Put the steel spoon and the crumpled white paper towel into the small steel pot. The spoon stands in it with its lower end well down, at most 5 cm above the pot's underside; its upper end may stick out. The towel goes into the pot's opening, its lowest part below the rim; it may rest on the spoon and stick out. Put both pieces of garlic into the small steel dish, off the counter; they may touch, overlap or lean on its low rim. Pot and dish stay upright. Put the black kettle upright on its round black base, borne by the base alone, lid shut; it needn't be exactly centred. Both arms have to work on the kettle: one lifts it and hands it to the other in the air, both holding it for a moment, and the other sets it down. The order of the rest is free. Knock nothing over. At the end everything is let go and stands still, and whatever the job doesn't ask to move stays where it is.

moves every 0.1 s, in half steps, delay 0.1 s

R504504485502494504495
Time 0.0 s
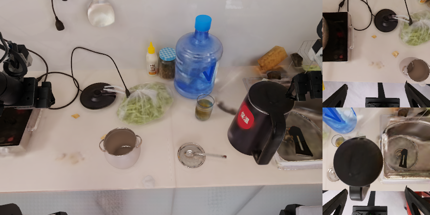C550 R597607350499588548600500504092 L419607343497587550600501505092

R506506471504486508495
R508512452510474513488
R504508441517460517490
R498518439522452518486
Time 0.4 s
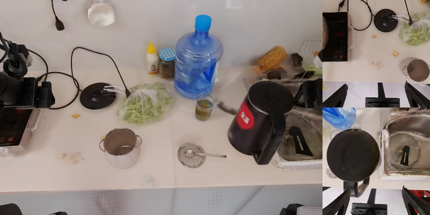C550 R600611345493588547600505505080 L419607343497587550600501505092

R491528448524446517491
R487538456527444517487
R486540463530444517491
R486542470533444514488
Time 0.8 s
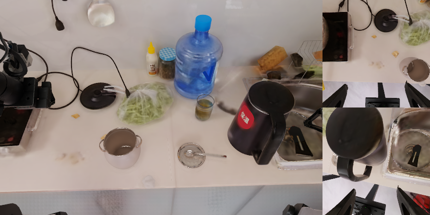C550 R603620335475584548596516522063 L419607343497587550600501505092

R488544477534446512492
R490550484534448512494
R490552490532454511500
R491532498529464506500
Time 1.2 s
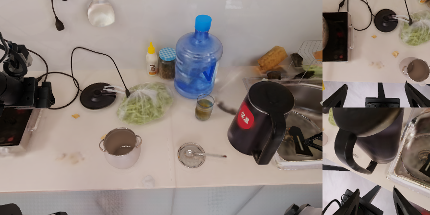C550 R603630329457577547587522544052 L419607343497587550600501505092

R493524499527470504500
R496522499525474507500
R495526496520476511500
R497520497519480508500
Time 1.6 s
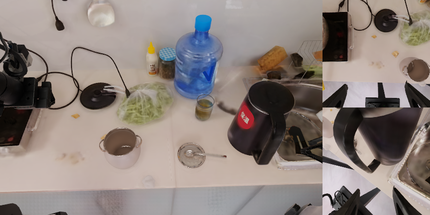C550 R602637327446571546579522558051 L419607343497587550600501505092

R497508500517486504500
R497504503515490504500
R497506503513492506500
R497510500511492506500
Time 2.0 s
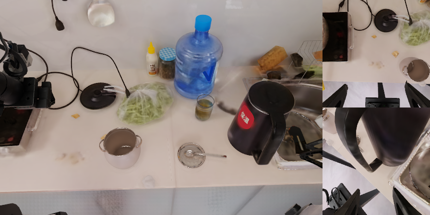C550 R602640326441568544573521565051 L419607343497587550600501505092

R498510499511492506500
R498508499511492506500
R500508500511494506500
R499502502509496505500
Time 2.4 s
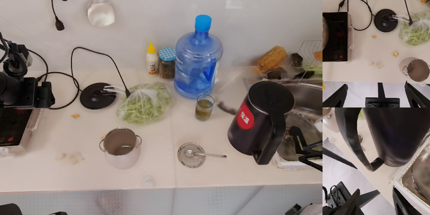C550 R602643326438565543570521568051 L419607343497587550600501505092

R499498502507500504500
R499496504507502504500
R499496504505502504500
R499494504505502504500
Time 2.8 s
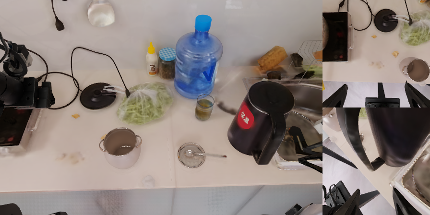C550 R602644325437565542568521570051 L419607343497587550600501505092

R499494504505502504500
R499494504505502504500
R499496504
hold
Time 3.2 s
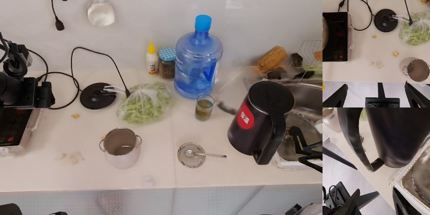C550 R602643326436563544569520570051 L419607343497587550600501505092

hold
hold
hold
hold
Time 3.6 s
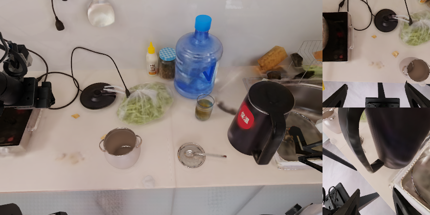C550 R602643326436563545569520570051 L419607343497587550600501505092

R487500503500492500500
R474500507500484500500
R451498512500470500500
R434494518500460500500
R429494520500458500500
R434494521501460498500
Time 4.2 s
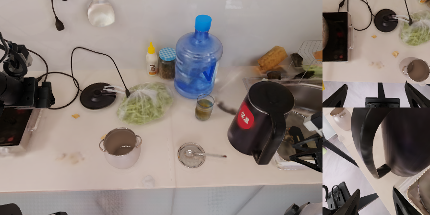C550 R594643328429562533556521580051 L419607343497587550600501505092

R443494523503464497500
R447494527503468497500
R457494530504474495500
R462494531504480495500
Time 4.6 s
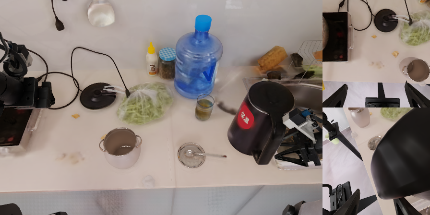C550 R583643329423561516536522591051 L419607343497587550600501505092

R478492523504490495481
R492490519503498497481
R499490517504500495491
R500490516
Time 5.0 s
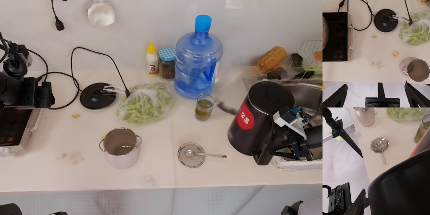C550 R579643331422562511531522593033 L419607343497587550600501505092

R499490514
R501492514
R484494513503500497484
R469496513501500498484
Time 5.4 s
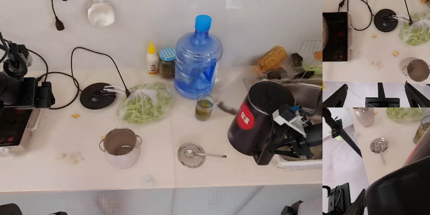C550 R578643332423562511530521593029 L419607343497587550600501505092

R454494512500502500489
R451494509503502500491
R465496502503502500479
R483498496503502500480
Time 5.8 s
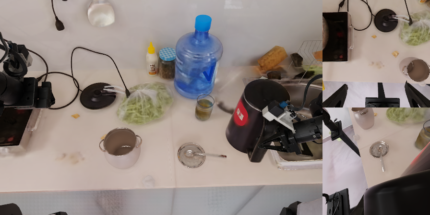C550 R572642335422562510530523593021 L419607343497587550600501505092

R495500496504502498481
R499500494505500497481
R499500494505500497481
R500480500513498497490 L517504498504506495500
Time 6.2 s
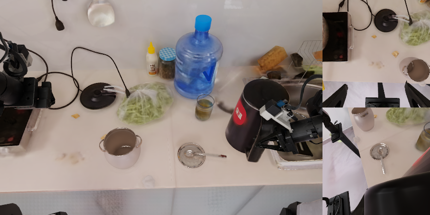C550 R570642335422562510531523592020 L419607343497587550600501505092

R499458507518498497490 L534508499508514491500
R496430515527496499490 L554506497514522486491
R492402519534494502490 L569498495522530482491
R490402525539494503490 L560492493521528484500
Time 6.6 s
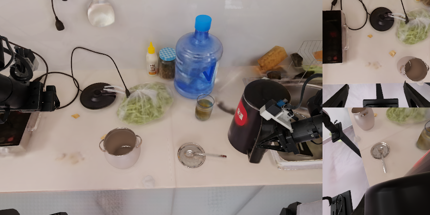C550 R571640334423564509532525591019 L423610344503586551600497500086

R471398520539488506490 L570494493522534482494
R447394511539480509490 L581500496525538479495
R426394502540476512490 L593504494526544475492
R420400494535478514490 L597502489527546473494
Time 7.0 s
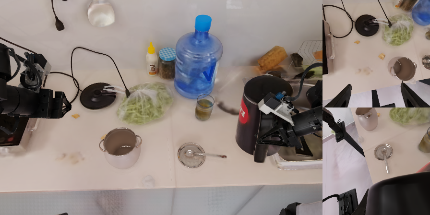C550 R566633332425567504527525593018 L434613343521578559598487483076

R415408490531482515490 L600500489527546473492
R412412490530484517490 L598500487526548472494
R410414491529484518490 L598500485526546472491
R409414488526484519490 L598502485526546472494
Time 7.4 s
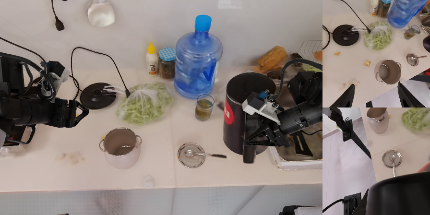C550 R555629329427568498520524595018 L446615343540568562591480463067

R409416488523484519490 L599500480526546472492
R408416489523484519490 L597500479524546471494
R409414495523482519490 L596500478521546471492
R409412501523482519490 L594502476520544470494
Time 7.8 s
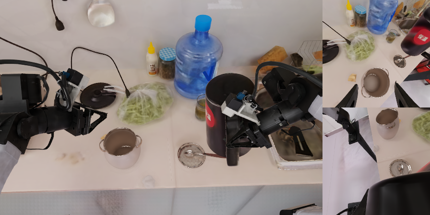C550 R542627325427568492513526596018 L460617343561553560578477441056

R410414515523482519490 L591502474518544471492
R410422527522480518490 L588504471518544471495
R414430538520480516490 L588504471518544471500
R418432547520478516490 L587506470516544471500
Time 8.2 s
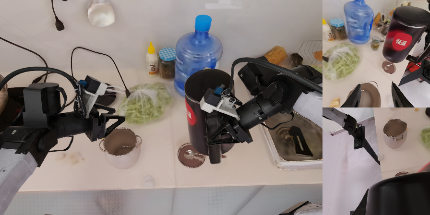C550 R527622326427567484505529596018 L476619342581532550557479421047

R422428558524478517490 L585512472512544473500
R425424563526476519490 L582518472509544476500
R439424556528478520490 L580522472508542478500
R449428549529478521490 L571520473506540479500
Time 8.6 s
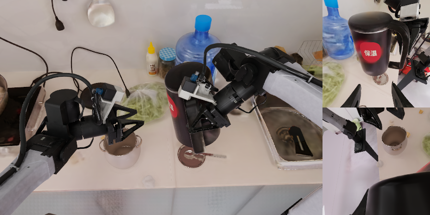C550 R517621334429567478502532595018 L488620341592517536539484409047

R462432534531480523490 L552516475501532486500
R474434520531482525490 L543514476500528487500
R482436509531482525490 L538506479505524488500
R483436504529484524490 L536510481503524490500
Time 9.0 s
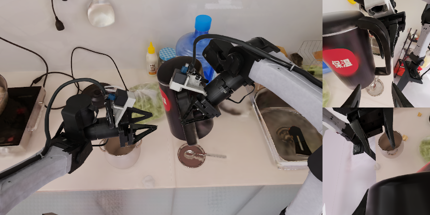C550 R514620338430567476500533594018 L498622339598505521521488403047

R483436504529484524490 L530512483501520493500
R485436506529484524490 L524510483499516494500
R485436506529484524490 L520506485499514494500
R486442504528484523490 L519504487501514496500
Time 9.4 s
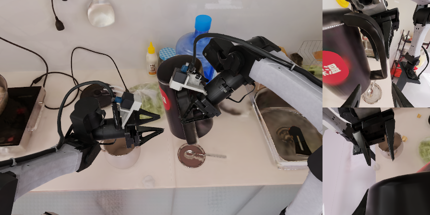C550 R513619339429567477499531595018 L502624338599501514514489402047

R490456500522486518490 L520506488501512496500
R493470496515490513490 L520504488501512496500
R497482497511494509490 L514504489500510497500
R498486499508496506490 L508502491498508499500
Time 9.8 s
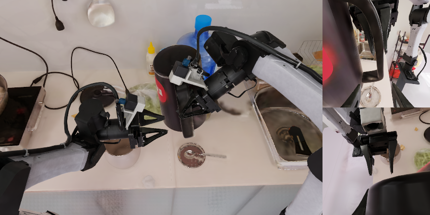C550 R512614339426564479492523597018 L504625338599498510510490401047

R501488498505498504490 L505498491
R503490497 L504496493
R503490497 L504498493
R503492497 L504496493
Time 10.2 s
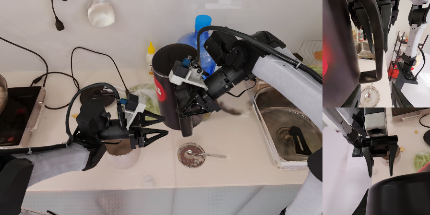C550 R511613340425563479490521597018 L505625337600498509509489401047

R503492497 L502498494
R503492497 L503498497
R501492498
R501494498
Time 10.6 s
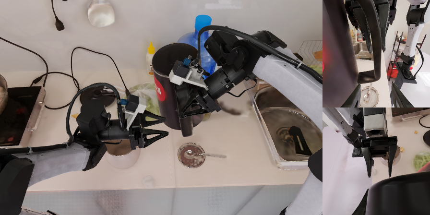C550 R511613339425563479490521597018 L505625336600498507507489401047

hold
hold
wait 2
L518494500502498494500
L538492500500498487500
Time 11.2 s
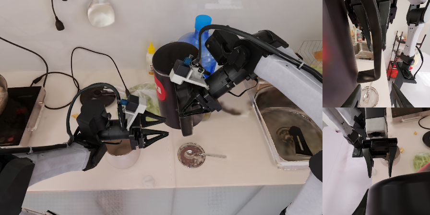C550 R511612339425563479490520597018 L506625336600497506506491401047

L553496505494496485500
L555504514486492489500
L540500520486488491500
L534486525492488494500
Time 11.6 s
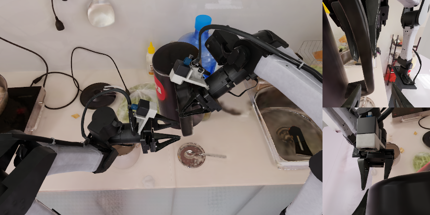C550 R511612339425563479490520597018 L515626333600491502501489401047

L531476528499488494500
L532476527502490494500
L527484524501490496500
L522488523500490497500
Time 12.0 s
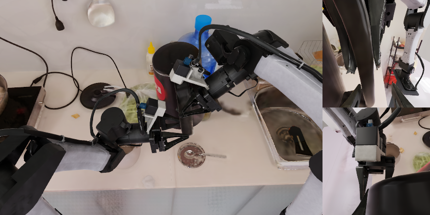C550 R511612339425563479490520597018 L519624334599489504502488401047

L519484521501490498500
L519482521501492498500
L519482521503492497500
L519484521503492497500
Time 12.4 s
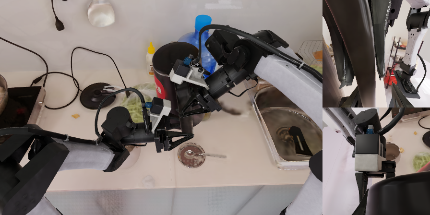C550 R511612339425563479490520597018 L522624334599489504503487401047

L515488520503492497500
L509488518504492498484
L505486519504492498484
L504486517504492498492
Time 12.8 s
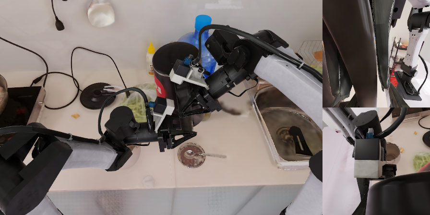C550 R511612339425563479490520597018 L524624335599489505503487401036

L503486515504494498500
L503486515504494498500
L503488513504494498500
L501492508503496500468
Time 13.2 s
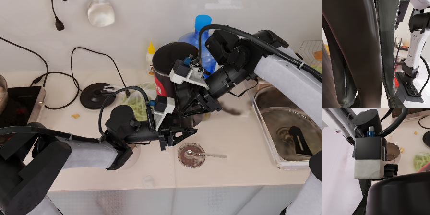C550 R511612339425563479490521597018 L525623336599489506505488401031

L501496506501498498468
L499496502501500498483
L498496499503500500483
L498496499503500500483
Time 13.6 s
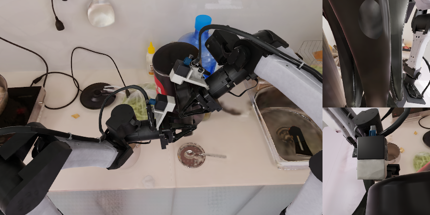C550 R512612339425563479490520597018 L525623337599489508507487401017

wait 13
R503516503494504492490 L500476497515500494490
R506532502486508486490 L500454497526498490490
R506532502487508487529 L498456499526498490490
R506532502487508487529 L498458499523498491490
R508536499484508485521 L498456499523498491490
R508556499475508480500 L498452496527498489490
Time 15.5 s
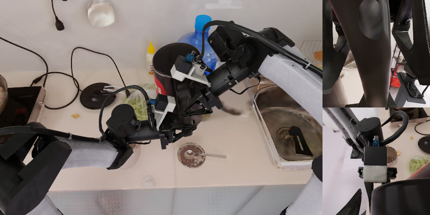C550 R511609340423561483489514598046 L525624337599490509507487401017

R506560499475508480500 L497454497524500489490
R506558499475508480500 L498454496524500489490
R523556503477506481500 L500454497524500489490
R541552507480506484500 L498460499522498492490
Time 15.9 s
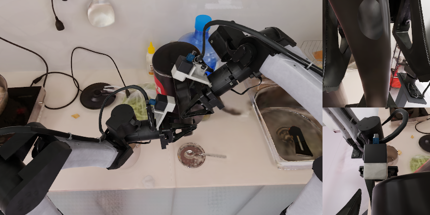C550 R512609339424562481490518598046 L525623337599488508507489401017

R558544511490504487500 L480468499518498494490
R576538518499504489500 L460474498512500495490
R583554516504506483500 L439470499511496496490
R581568515509506476500 L418468505508490496490
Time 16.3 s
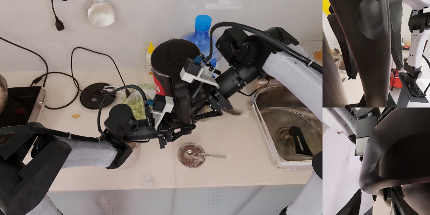C550 R519612339425563479493525597046 L523622337599487507506494400017

R570576506513504475495 L413464514504486498490
R564578504515504476495 L418468521500484500490
R560580505518504478495 L425478529495486503490
R557584506516504477500 L429486533492486504490
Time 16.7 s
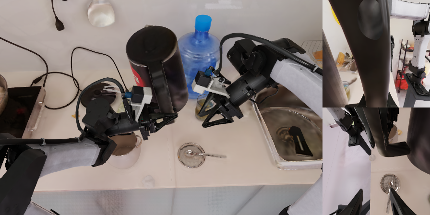C550 R529623340431570483498522598041 L510614342598485515515499401017

R556586504515504476500 L431492537492486504490
R554588503513506475500 L433488541493486502490
R554588503512506476500 L433484541494484501490
R556588502512506476500 L432478542497484500490
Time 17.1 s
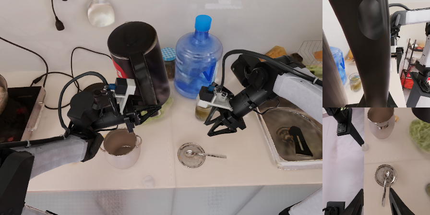C550 R535636341437577491503514599039 L497615351596489526525494403017

R556588502512506476495 L432474542500484500490
R554588500512506476495 L432470545501484498490
R554588500510506475500 L432468548504484498490
R557588500510506475500 L433470551503484500490
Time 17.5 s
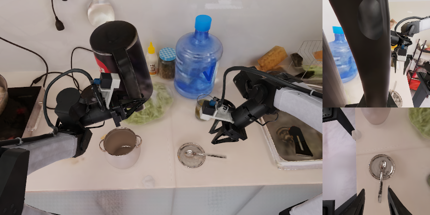C550 R540647341442581496506509599035 L487616357593491535534492406017

R557588500512508473500 L434478552502484501490
R557588497512508473500 L433488556499484502490
R555580496509506476500 L435498560499484502490
R552572496508506478500 L436506566496484502490
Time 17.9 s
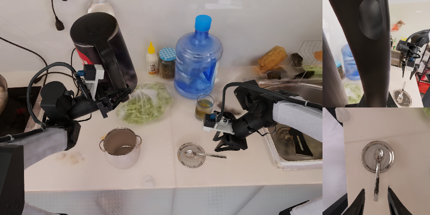C550 R545660342449586503509502600035 L476614364590491543543494410017

R541550497504504483500 L437512567494482501490
R532532495501504486500 L437514567494482501490
R525520497502502488500 L440518570496484502490
R524518496500502490500 L443520572497484503490
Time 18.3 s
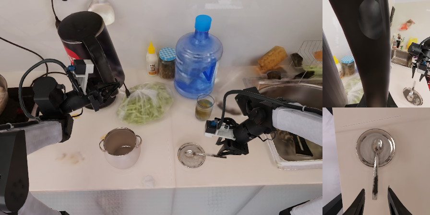C550 R548665342452588505511500599035 L467617374586493551551492414017

R522518495502502491500 L449528572497486503490
R522518495502502491500 L455534571497486503490
R515512497501502493500 L460542571497486503490
R510504500 L464542566499486502490
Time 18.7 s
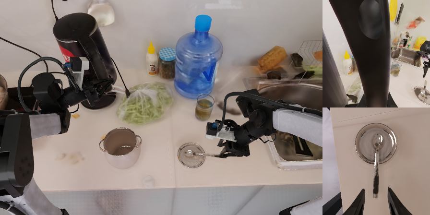C550 R550667341455589505511500599035 L460623383582496556556490418017

R504502501 L471528551502488501490
L477524541502490501490
L482518534503492503490
L483518533506492502490
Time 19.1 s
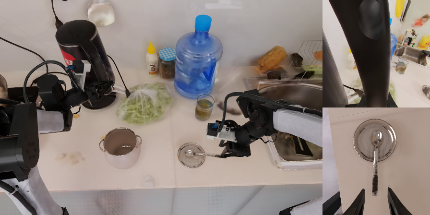C550 R551667341456590506512499599035 L458631389580498559559488420017

L486518530504492501490
L487512525502492501490
L488510521500494500490
L489508520
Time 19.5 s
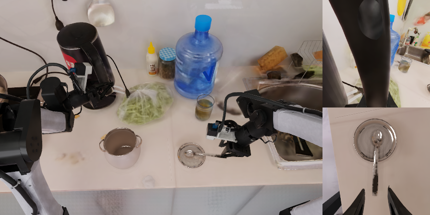C550 R551667341456590506512499599035 L457634391580498560560489421017

L490512518
L490514518
L492516516
L490510515
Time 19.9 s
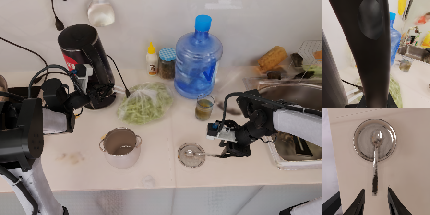C550 R551667341456590506512499599035 L457636392580498561560490421017

L491506514
L491502514
L491500514
L491502514
L491500514
